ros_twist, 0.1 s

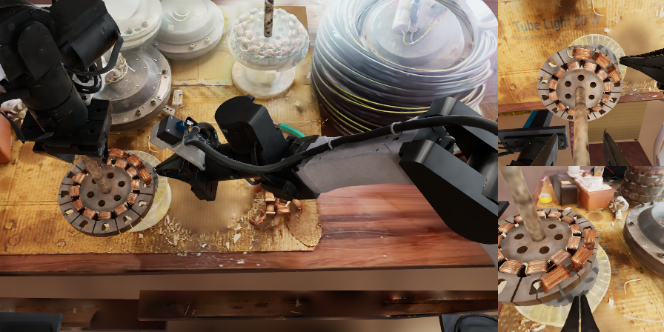R 270 150 72, 11 91 -40, 99 -12 0, 0. L 227 234 187, 1 -2 -100, -7 -100 2, 41. Camera -111 8 751, 50 0 -87, 1 -100 0

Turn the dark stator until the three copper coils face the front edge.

right_twist: {linear: {x: 0.000, y: 0.000, z: 0.000}, angular: {x: 0.00, y: 0.00, z: 0.00}}
right_gripper: {position: 0.000}
left_twist: {linear: {x: 0.000, y: -0.004, z: 0.000}, angular: {x: 0.02, y: -0.03, z: -1.90}}
left_gripper: {position: 0.041}
